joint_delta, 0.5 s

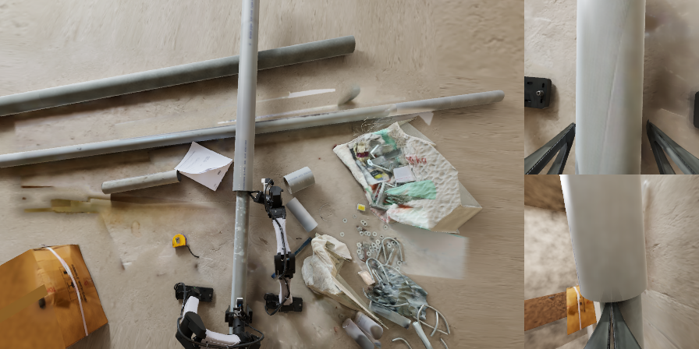R joints 11 141 118 -18 -51 48, 573 -3 129, 32 86 -41, 0 -43 -90, 0. L joints -111 104 71 -76 -22 -117, -30 -6 75, 46 14 -88, 8 -99 -11, 91. Camera 378 -85 1459, 23 2 -97, 10 -100 0

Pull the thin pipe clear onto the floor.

L597436572406473607501
